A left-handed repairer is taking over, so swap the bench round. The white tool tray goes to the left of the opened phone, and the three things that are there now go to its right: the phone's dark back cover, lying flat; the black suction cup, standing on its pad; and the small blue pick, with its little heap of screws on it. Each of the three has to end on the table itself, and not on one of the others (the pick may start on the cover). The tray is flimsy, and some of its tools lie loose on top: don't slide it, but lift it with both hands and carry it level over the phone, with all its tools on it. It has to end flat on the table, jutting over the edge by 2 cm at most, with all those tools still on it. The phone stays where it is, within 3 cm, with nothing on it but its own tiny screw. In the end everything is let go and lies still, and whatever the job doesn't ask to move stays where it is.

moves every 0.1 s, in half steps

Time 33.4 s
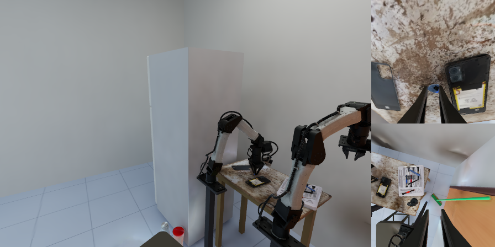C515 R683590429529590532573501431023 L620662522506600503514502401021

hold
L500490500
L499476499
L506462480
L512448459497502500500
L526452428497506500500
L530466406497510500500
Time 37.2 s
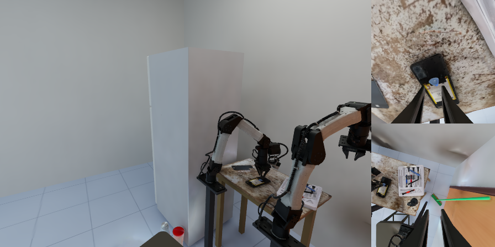C515 R683590429529590532573501431023 L623658506507600502504501400030

L500502497
hold
hold
hold
L497512500499498507500
L494524500497498511500
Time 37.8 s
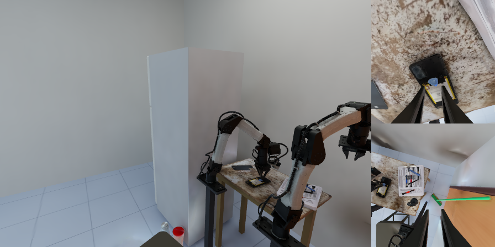C515 R683590429529590532573501431023 L623658505507600500504500400030

L492532500497498514500
L493536499497498514500
L493532499499498513500
L491528497500500511500
L493522499500500508500
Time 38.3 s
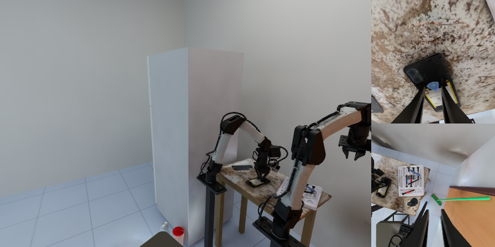C515 R683590429529590532573501431023 L622663505502600499504499400030

L496518499500500508500
L496514499500500506500
L496514499500500506500
L496512499500500506500
L496512499500500506500
L496512499
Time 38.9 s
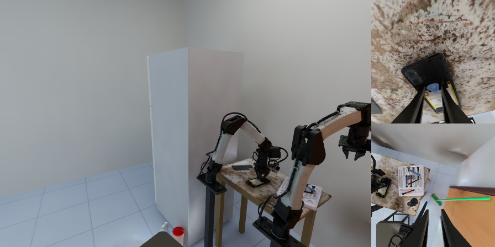C515 R683590429529590532573501431023 L621664505500600499504499400030

L497508500
L499508499
L499508499
L499506499
L497506500
L499506499
L499506499
L497506500
L499506499
L499506499
L497508500
L496510499500500506500
L496510499500500506495
L496510499500500506495
L497510497499500504494
L496510496499500504494
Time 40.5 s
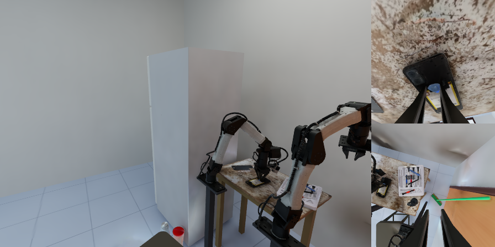C515 R683590429529590532573501431023 L621664506500600500504500400024

L496510496499500504494
L496510496499500504494
L496510496497500503494
L496510496497500503495
L496510496497500503495
L499500496499500499507
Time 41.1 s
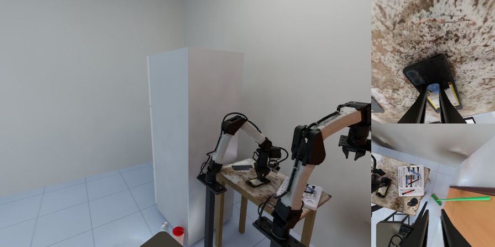C515 R683590429529590532573501431023 L622664506499600500504500400021

L503488494499500496500
L507478496500500492500
L508468497498500487500
L504462487499500493500
L500458477499500499500
L508458458499504499500
L518458442499510499500
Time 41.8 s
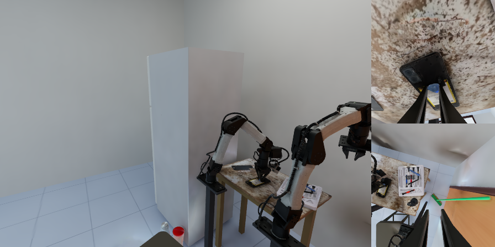C515 R683590429529590532573501431023 L621663504498600500504500400021

L529466430499514496500
L528476429499514496500
L526486433500512497500
L526488436500512497500
L525494452500506494500
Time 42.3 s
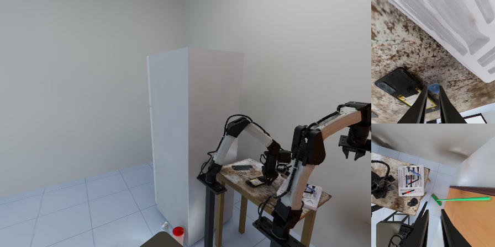C515 R683590429529590532573501431023 L627663489499600499490499400021

L521498464500502492500
L517500477499498490500
L520500483498496487500
L514504489500498492500
L506508491500498497500
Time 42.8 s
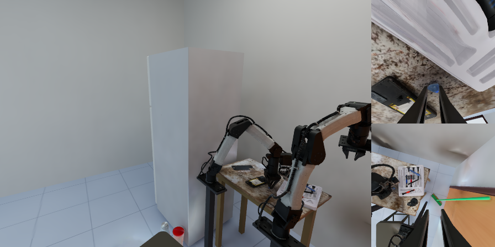C515 R683590429529590532573501431023 L629665486500600499490499401021

L500508492
L499506493500498500500
L499504493
L499504493
L499504493
L499504493
L499504493
L499504493
L499504493
L499504493
L499504493
L499504493
L499504493
L499504493
L499504493
L499504493501498499514
L499504493501498499510
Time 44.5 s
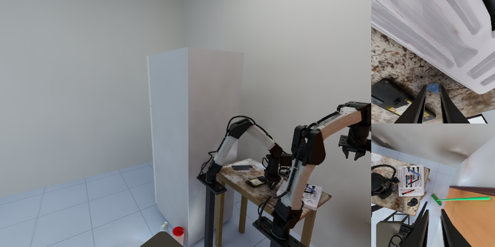C515 R683590429529590532573501431023 L629666485499600498490497401029

L499504496501498499505
L500504503
L499504504
L497504503
L497504503
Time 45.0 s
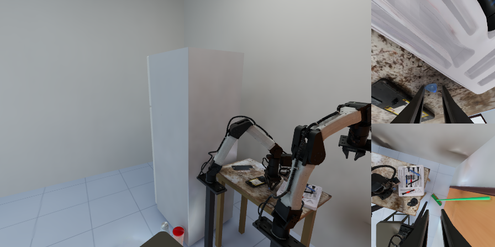C515 R683590429529590532573501431023 L629666485499600498490497400032

L500492503501500496500
L503480503501500493500
L510454501500500483500
L517430503500500475500
L514422523498480476500
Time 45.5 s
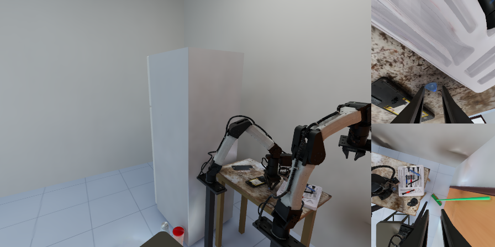C515 R683590429529590532573501431023 L628665485502600497491497400032

L514418542498460479500
L506432565498442484500
L494452586500428494500
L485464584500430500500
L481466571501436501500
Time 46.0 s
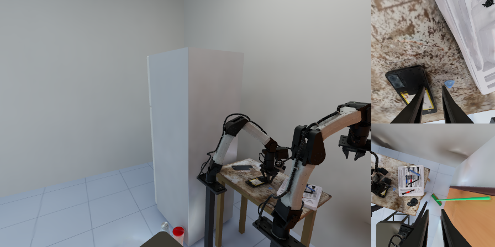C515 R683590429529590532573501431023 L630661497505600497526496404032

L483470551501452501500
L485476535503466500500
L487480524503478497500
L490484518503488497500
L497480514503492494500
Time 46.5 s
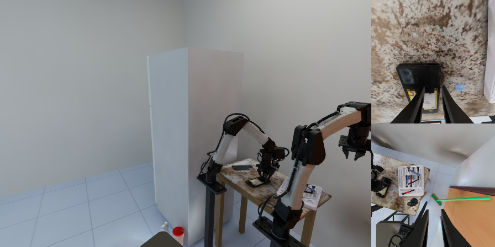C515 R683590429529590532573501431023 L627663501501600498542497409032

L506474514503496491500
L509472514504496490500
L509472514504496490500
L510470513504496490500
L509470514504496490500
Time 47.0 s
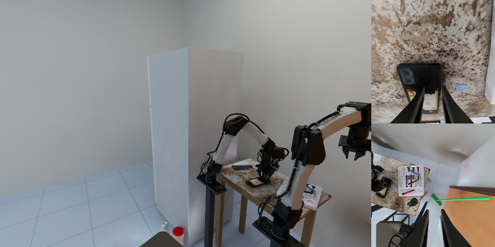C515 R683590429529590532573501431023 L627663502501600498543497410032

L510470513503498491500
L507472510503498491500
L506478506503500494500
L504488501
L501496499
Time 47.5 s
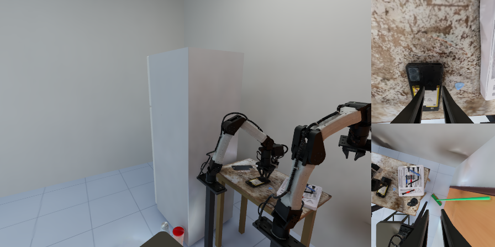C515 R683590429529590532573501431023 L628660503505600499544497410032

hold
hold
L499508501500500506495
L499516504500500508495
L497522503500500508494
L494530503500500511494
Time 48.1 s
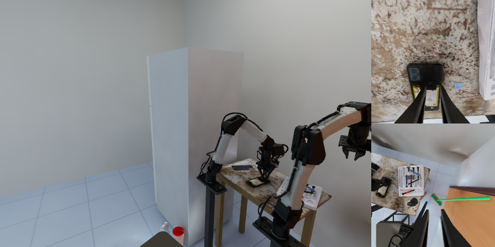C515 R683590429529590532573501431023 L628659504506600500544497410024

L487534502500500514495
L486538500500500514500
L487532502499500513500
L489528500500500511500
L489526500500500511500
L489526500499500510500
L489526500499500510500
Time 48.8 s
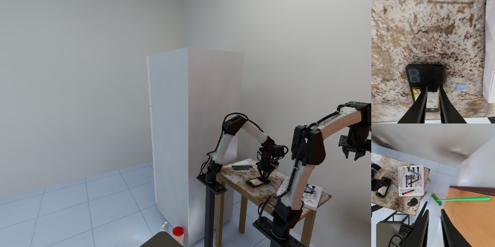C515 R683590429529590532573501431023 L627661504503600500544498410021

L489526500499500510500
L490522499499500510500
L493512499500500506500
L497504500
L497504500
L497504500
L497504500
L497504500
L497504500
L497502500
L497502500
L497502500
L497502500
L497502500499500501495
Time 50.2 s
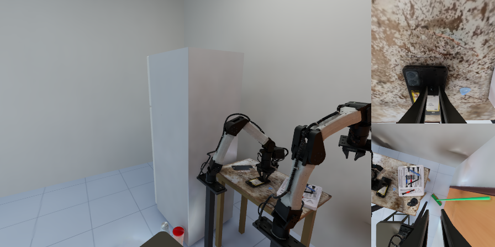C515 R683590429529590532573501431023 L627664504500600500544500410021

L497502500499500501495
L499502499499500501495
L497502497497502500495
L497502497497502500495
L497502497497500500495
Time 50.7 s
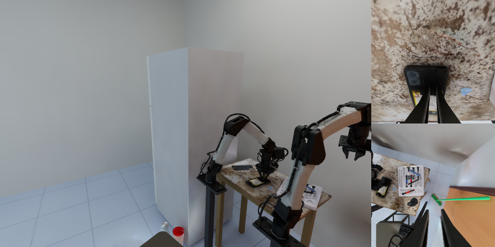C515 R683590429529590532573501431023 L626664504499600500545501410011

L499502499499500501495
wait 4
L501496499499500499500
L503490500500500494500
L506480500500500492500
L508472500500500489500
L507468490500500494500
L507466482500500497500
L511464463499506499500
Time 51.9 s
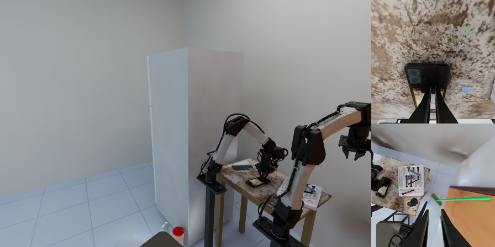C515 R683590429529590532573501431023 L625663504497600500545501411008

L521466448500512494500
L525474432499518493500
L522480426499520493500
L522484432497520492500
L526486436496518490500
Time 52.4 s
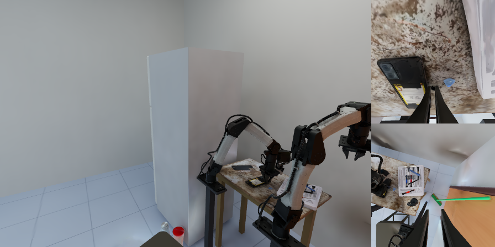C515 R683590429529590532573501431023 L627663493496600501534502406008

L524492447496512487500
L525498457496508487500
L525498466496504484500
L525502472496502484500
L522498477496500484500
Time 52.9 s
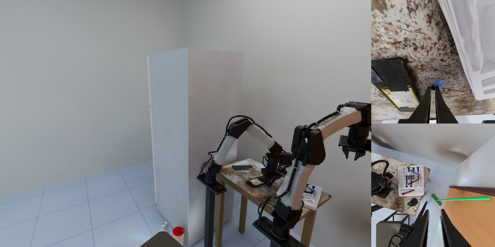C515 R683590429529590532573501431023 L628664488497600501530501405008

L518496479496500487500
L515494481496500487500
L515492481496502487500
L515492481497502489500
L515490481496502490500
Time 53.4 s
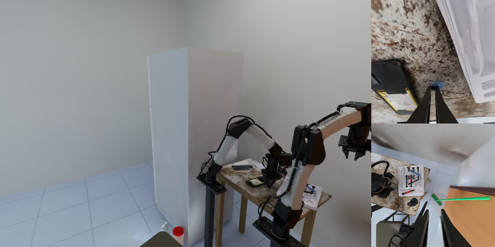C515 R683590429529590532573501431023 L628665488498600500530501405008

L514488483496502490500
L511490489497500492500
L508490494499500493500
L504490499
L503488500
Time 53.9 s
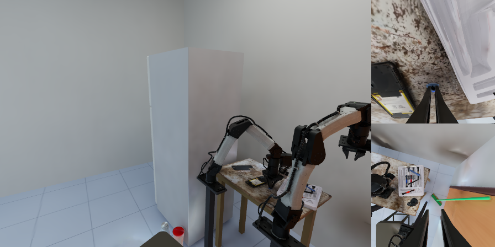C515 R683590429529590532573501431023 L629665486501600499530499405008

L503488500
L503488500
L501490501
L500494500
hold
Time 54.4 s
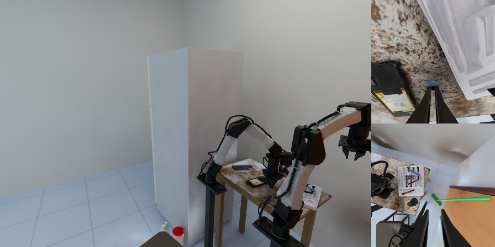C515 R683590429529590532573501431023 L630664486503600499530498405008

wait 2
L497506503
L494510503501500504500
L494512503
L494514503500500506500
L494514503
L494516503500500506500
L494516503500500506511
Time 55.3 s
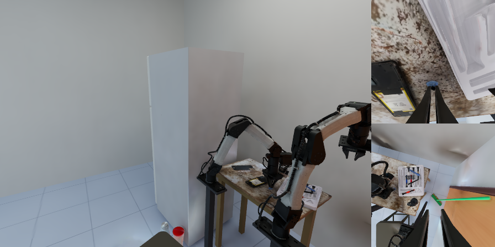C515 R683590429529590532573501431023 L630664486503600499530498405008

L494516503500500506511
L494516503500500506507
L494516503500500506500
L494516503
L494514503
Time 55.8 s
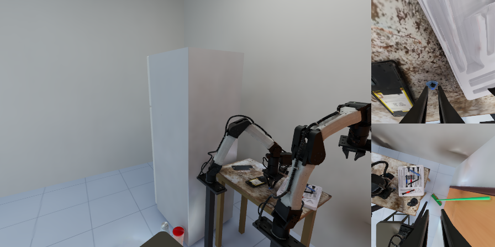C515 R683590429529590532573501431023 L630664486503600498530498405018

L499500501501500501500
L501484501500500497500
L507450504500500489500
L511418508497500480500
L499412547500506480512
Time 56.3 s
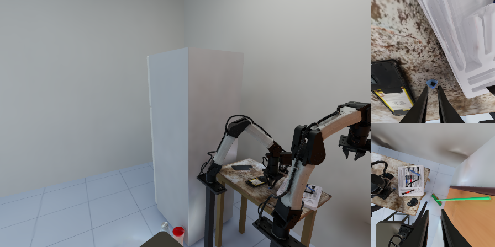C515 R683590429529590532573501431023 L630663486503600498530498405018

L487414588501512484512
L464444633504516493519
L446472655509520503513
L436486653509528506520
L440482649509534503514
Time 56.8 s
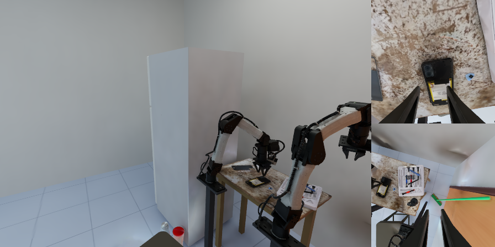C515 R683590429529590532573501431023 L623656513506600499526498404052

L443478649508536500520
L446476649510538499514
L447480639511536500518
L453482628510536501511
L463490604510534501512
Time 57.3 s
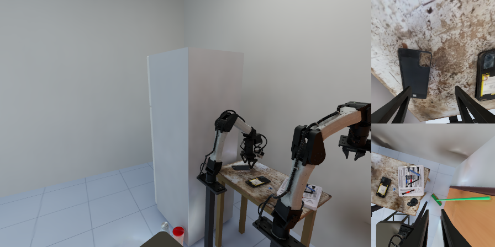C515 R683590429529590532573501431023 L612656541506600501514500401081

L475498588510530501507
L488512561510524501500
L499518547508518500500
L507516535508512497500
L507516527508508497500
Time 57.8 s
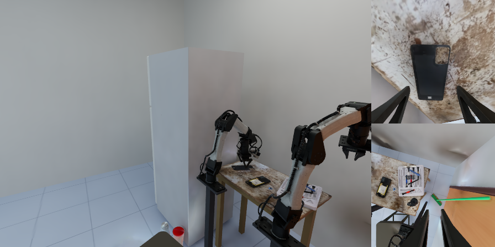C515 R683590429529590532573501431023 L609659549505600501504501400086

L506510523508504497500
L502506518507502499500
L500504517506502500500
L499502516
L497502514
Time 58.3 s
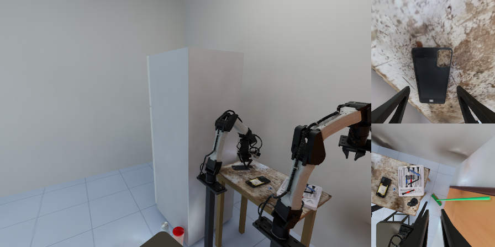C515 R683590429529590532573501431023 L610660550506600502502502400086

L497502514
L497502514
L497502511
L499500507
hold
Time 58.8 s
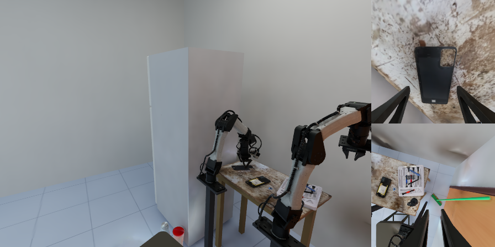C515 R683590429529590532573501431023 L609661551505600503502503400086

hold
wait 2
L496510499499500504500
L491522497496498507500
L490528496494498509500
L490528496494500509500
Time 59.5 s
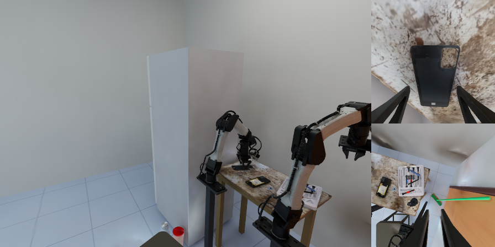C515 R683590429529590532573501431023 L608664551502600502502502400086

L491524494496500507500
L491522494494500506500
L494516494496500504500
L494512494
L493510496
L493512496
L493510496
L493512496
L493510496
L493510496
L493510496
L493510496
L493510496
L493510496
L493510496
L493510496497500503495
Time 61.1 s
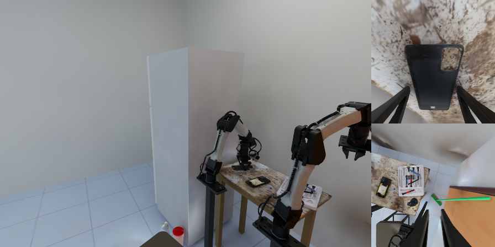C515 R683590429529590532573501431023 L608666551500600501502501400085

L493510496497500503495
L493510496497498503492
L493510496499498504492
L493510496499498504492
L493508496499498504492
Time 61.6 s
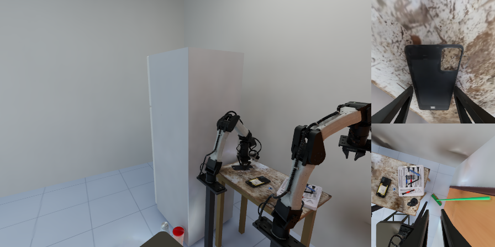C515 R683590429529590532573501431023 L608666551500600501502501400072

L491508494499498504492
L493508493497498503492
L493508493497498503495
L493508493497498503495
L496498496500498500506
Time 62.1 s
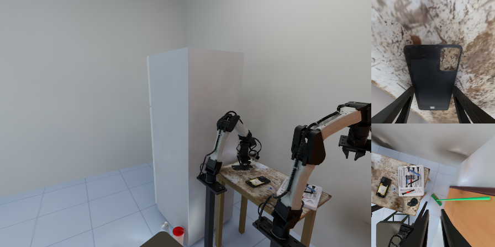C515 R683590429529590532573501431023 L608666551500600501502501400070

L499486499503498497500
L501476501504498493500
L506466503506498491500
L506460503507498490500
L507456504508498489500
L507456504508498489500
L509456506508498489500
L511456508508498489500
L511456508508498489500
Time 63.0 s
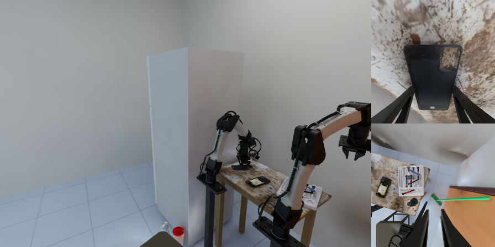C515 R683590429529590532573501431023 L608665551502600502502502400070

L510460507507498490500
L507470504506500491500
L503484503
L501496501
hold
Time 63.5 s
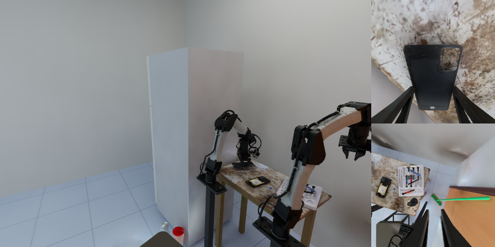C515 R683590429529590532573501431023 L609660552506600505502505400070

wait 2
L500486500
L500470500
L501444482499506501500
L507418467500510500500
L511426418501528499500
L513450370500546503500
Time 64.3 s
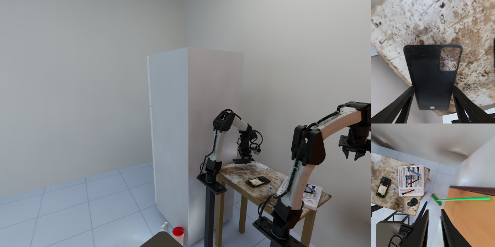C515 R683590429529590532573501431023 L610650546507600506496506400070

L509480332497558506500
L497504323494560511500
L492510329494558511500
L496504336497556509500
L497502335497556506500
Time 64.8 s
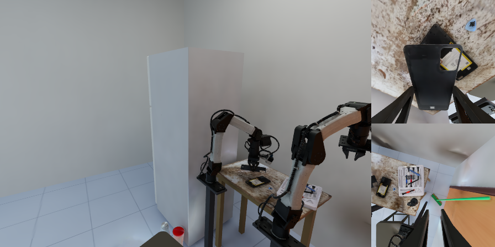C515 R683590429529590532573501431023 L612649511506600502455504411070

L497502335497554506500
L494504337499552507500
L496504339499550507500
L502504342499548507500
L509504346499548507500
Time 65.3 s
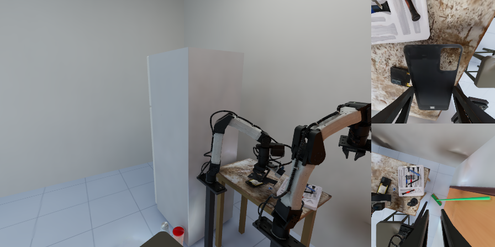C515 R683590429529590532573501431023 L611648478505600499424503436070

L507516370499542507500
L503526391499538510500
L499546429499524510500
L501560450499514507500
L500564466496508504500
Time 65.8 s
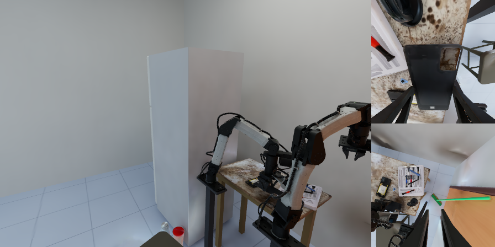C515 R683590429529590532573501431023 L612652464503600500414502450070

L501568473497506503500
L497564477496506504500
L498556479496506504500
L498542479497504503500
L497532477497504503500
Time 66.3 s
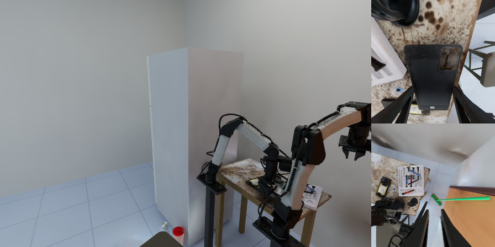C515 R683590429529590532573501431023 L613658463503600499414502450070

L494528480496504504500
L491528483497506506500
L490528485497504506500
L490526485499504507500
L490522485499504507500
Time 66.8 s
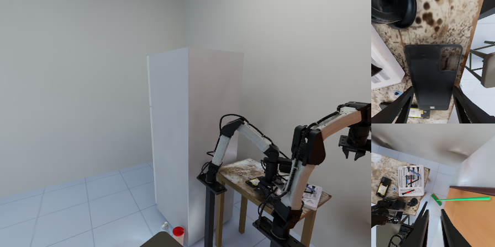C515 R683590429529590532573501431023 L612661462502600499413502451070

L493514487499504504500
L497504492
hold
hold
hold
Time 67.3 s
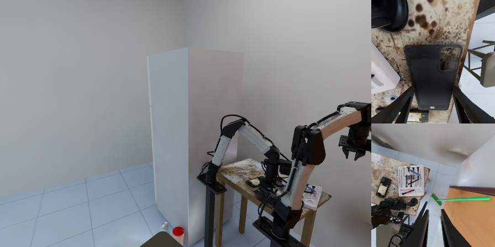C515 R683590429529590532573501431023 L612662460501600498412500452070

hold
L497508503500500503500
L493516504501500504500
L492520506503500506500
L492524506504500507500
L496520504504500507500
L497516503
